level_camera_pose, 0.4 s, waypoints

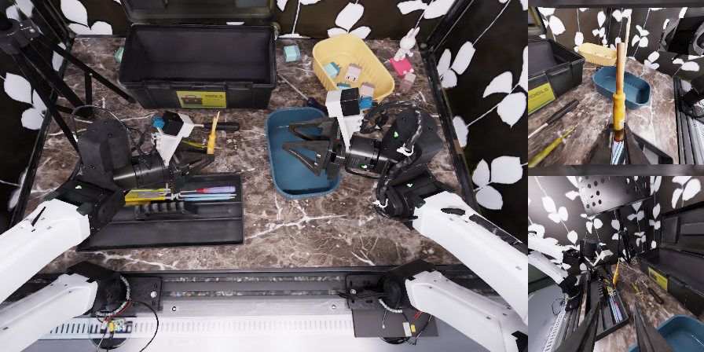R 65 445 253, -97 4 25, 25 26 93, 44. L -101 536 260, 83 36 42, 52 -22 -83, 13. Camera 700, 3 93 38, 100 -3 0
R516611313403504525525526593044 L475634315583536542552478417013

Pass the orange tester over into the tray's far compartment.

R510606314402488513510525596044 L485617312596496528526473407000
